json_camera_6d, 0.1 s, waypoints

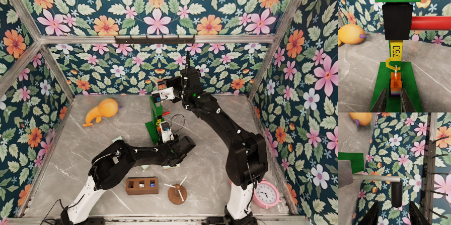R -13 -122 840, -56 -34 75, -16 -85 -50, 41. L -34 99 943, -36 -53 76, 93 -29 24, 20. Camera 885, -1 -64 -77
{"right": {"position": [-0.013, -0.122, 0.840], "rotation": [-0.810, 0.402, -0.427, -0.155, -0.849, -0.504], "gripper": 0.041}, "left": {"position": [-0.034, 0.099, 0.943], "rotation": [-0.097, -0.794, -0.600, 0.926, -0.292, 0.237], "gripper": 0.020}}

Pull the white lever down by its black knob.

{"right": {"position": [-0.021, -0.129, 0.851], "rotation": [-0.818, 0.399, -0.415, -0.153, -0.846, -0.511], "gripper": 0.040}, "left": {"position": [-0.033, 0.099, 0.943], "rotation": [-0.096, -0.793, -0.602, 0.928, -0.290, 0.233], "gripper": 0.019}}
